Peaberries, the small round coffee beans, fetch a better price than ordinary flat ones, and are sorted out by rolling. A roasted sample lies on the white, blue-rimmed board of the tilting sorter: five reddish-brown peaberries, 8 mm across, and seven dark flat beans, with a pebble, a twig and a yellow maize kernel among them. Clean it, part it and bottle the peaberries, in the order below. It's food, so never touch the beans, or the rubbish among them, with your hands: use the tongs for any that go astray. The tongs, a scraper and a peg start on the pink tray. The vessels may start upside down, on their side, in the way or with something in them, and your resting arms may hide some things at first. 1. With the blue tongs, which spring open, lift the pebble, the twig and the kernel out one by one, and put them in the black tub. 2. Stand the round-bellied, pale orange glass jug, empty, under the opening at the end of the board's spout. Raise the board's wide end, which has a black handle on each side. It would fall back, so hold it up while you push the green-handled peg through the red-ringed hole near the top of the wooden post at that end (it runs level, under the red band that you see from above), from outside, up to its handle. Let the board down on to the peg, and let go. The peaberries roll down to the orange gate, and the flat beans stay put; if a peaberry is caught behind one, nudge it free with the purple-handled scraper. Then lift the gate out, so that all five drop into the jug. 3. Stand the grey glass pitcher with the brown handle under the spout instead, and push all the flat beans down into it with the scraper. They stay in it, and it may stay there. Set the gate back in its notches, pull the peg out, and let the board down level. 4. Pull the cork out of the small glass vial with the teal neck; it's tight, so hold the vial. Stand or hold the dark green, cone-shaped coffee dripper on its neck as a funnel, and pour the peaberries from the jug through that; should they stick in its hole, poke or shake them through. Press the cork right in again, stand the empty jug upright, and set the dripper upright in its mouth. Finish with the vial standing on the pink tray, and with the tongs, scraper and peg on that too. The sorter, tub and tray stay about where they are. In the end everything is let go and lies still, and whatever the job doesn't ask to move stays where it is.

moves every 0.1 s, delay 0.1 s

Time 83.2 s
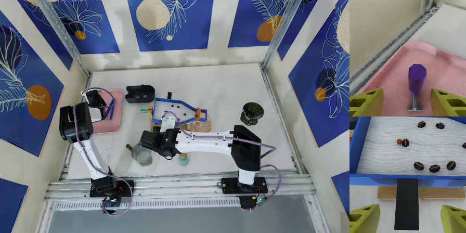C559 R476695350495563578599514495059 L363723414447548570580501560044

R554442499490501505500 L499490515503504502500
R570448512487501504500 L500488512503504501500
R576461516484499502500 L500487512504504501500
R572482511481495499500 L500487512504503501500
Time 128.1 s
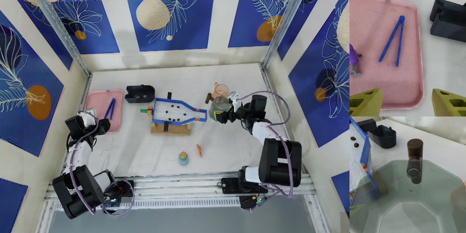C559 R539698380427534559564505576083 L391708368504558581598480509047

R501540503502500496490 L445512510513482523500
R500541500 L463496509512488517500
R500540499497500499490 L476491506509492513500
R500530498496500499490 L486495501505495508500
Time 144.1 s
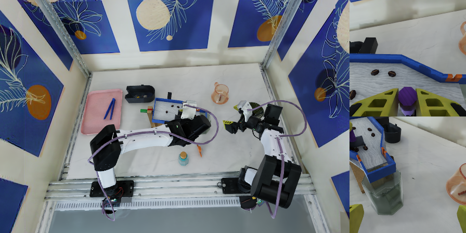C559 R548694366427533560563500578092 L499688369497541591599516495014

L517506501497501502490
L517505501497501502490
L515504501497501502490
L513504501497501502490
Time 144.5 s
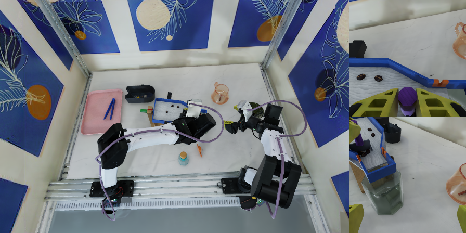C559 R548694366427533560563500578092 L504689371498542591599516495014

L511504501497501502490
L510504501
L507503500
L504503499
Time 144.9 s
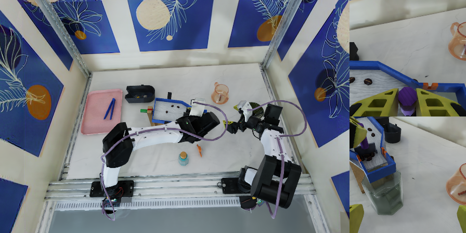C559 R548694366427533560563500578092 L508689372498543590599516494014

L502503498
L501503497
L501494498
L501485499
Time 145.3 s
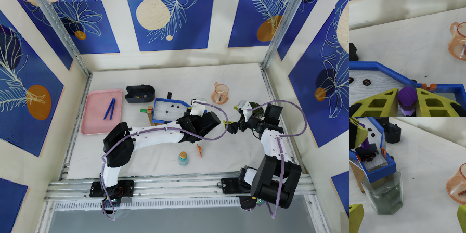C559 R548694366427533560563500578092 L508689373498543590598516494014

L499474501
L495464503
L478463508
L460465513503499498490
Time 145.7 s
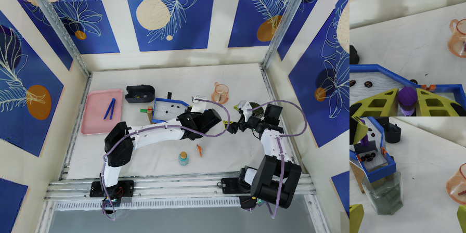C559 R548694366427533560563499578092 L509688373499547588598519492014

L445465517504499498490
L440457520506499495490
L444457521507499494490
L450459519508500494490
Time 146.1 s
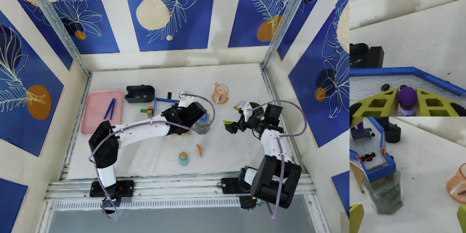C559 R548694366427533560563499578092 L492686378495550586597522492014

L466465514508501493490
L478470510509502493490
L492471506509502493490
L497472503508501493490
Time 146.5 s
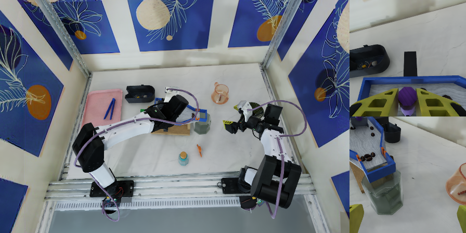C559 R548694366427533560563499578092 L479684382496550586597522492014

L499472501508500494490
L498472501508499494490
L497472501508499494490
L497472501508498494490
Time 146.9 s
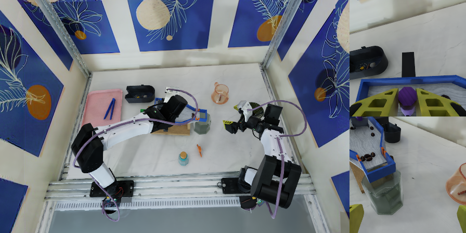C559 R548694366427533560563499578092 L480684382498550587597522490014

L497473501507498494490
L498478502506498495490
L497487502504498498490
L498494502
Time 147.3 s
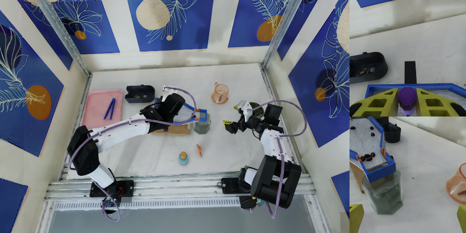C559 R548694366427533560563499578092 L480679382500546589598517491014

L499498501
hold
hold
hold
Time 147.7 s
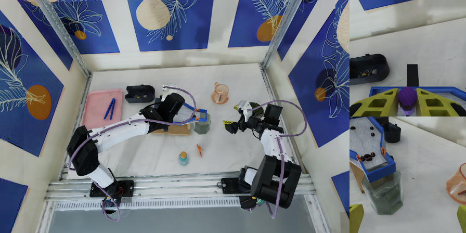C559 R548694366427533560563499578092 L479678382499544590598517493014

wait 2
L500505501
L499511501
L498515501
L498521500
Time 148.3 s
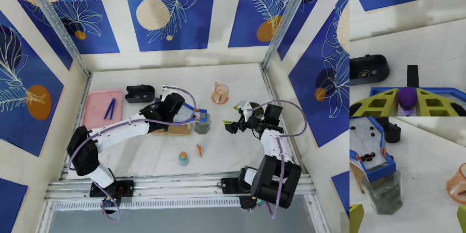C559 R548694366427533560563499578092 L479677383499544590598517493014

L497523499
L497521499
L497518500
L497518500
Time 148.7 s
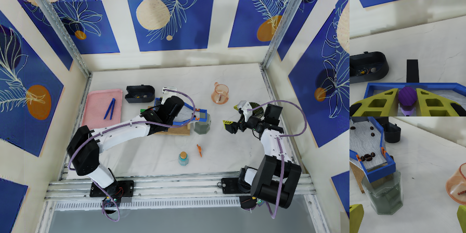C559 R548694366427533560563499578092 L479682382499544590598517493014

L498514500
L498512500
L506511501
L513513502
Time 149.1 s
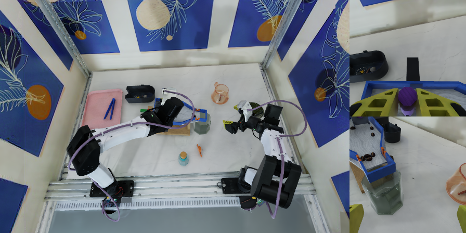C559 R548694366427533560563499578092 L478683382499543590598516493014

L521515502
L527515502
L530513499
L529512497
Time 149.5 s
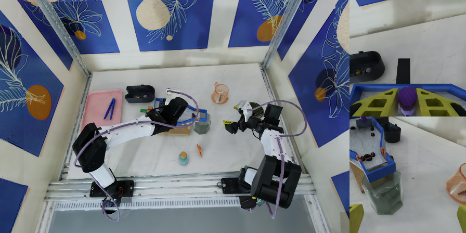C559 R548694366427533560563499578093 L483685383499543590598517493014

L523512497
L519514497
L516516495497499502490
L515518495497499503490
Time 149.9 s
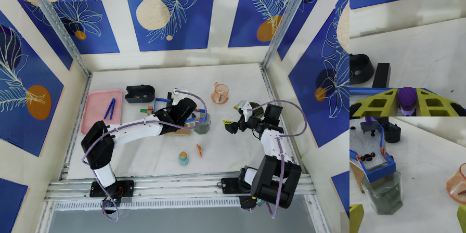C559 R548694366427533560563499578093 L491684383501542591599515493014

L515519493496499503490
L515519491496499503490
L514518489496499504490
L513518488497499504490
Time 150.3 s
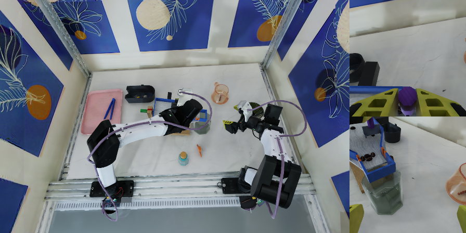C559 R548694366427533560563499578093 L496685382501542591599514493014

L512518488497499504490
L512519488497499504490
L512519488496499504490
L513518488496499504490
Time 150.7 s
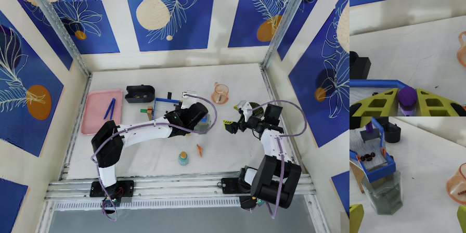C559 R548694366427533560563499578093 L501686379501542591599514492014

L513518488497499504490
L513519488497499504490
L512519489497499504490
L511518490497499504490
